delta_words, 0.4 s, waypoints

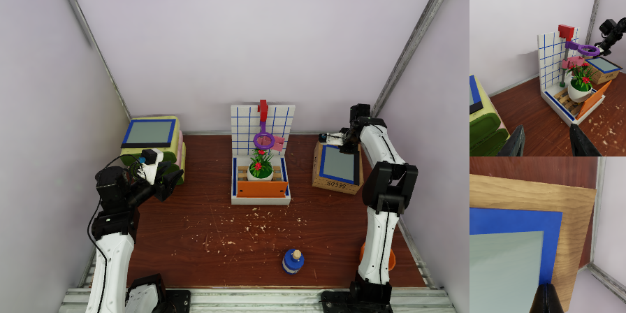R 446 774 678, 8 91 41, 18 -41 89, 0. L -189 576 423, 59 21 78, 80 0 -60, 46. Camera 883, -1 78 63, 100 1 0

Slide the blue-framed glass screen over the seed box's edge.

R right 9 down 8 away 15 tipaway 3 tipright 1 L right 0 tipaway 0 open 1
